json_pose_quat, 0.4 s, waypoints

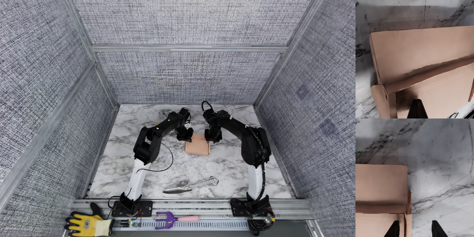R 365 -143 50, -2 -1 -100, -13 -99 1, 36. L 376 -11 47, -10 -48 -87, -13 -86 49, 0. Camera -124 72 881, 64 0 -77, 0 -100 0
{"right": {"position": [0.365, -0.143, 0.050], "rotation": [0.003, 0.998, -0.067, -0.009], "gripper": 0.036}, "left": {"position": [0.376, -0.011, 0.047], "rotation": [0.251, 0.964, -0.077, -0.030], "gripper": 0.000}}

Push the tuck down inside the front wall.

{"right": {"position": [0.362, -0.147, 0.065], "rotation": [-0.032, 0.997, -0.066, -0.004], "gripper": 0.035}}
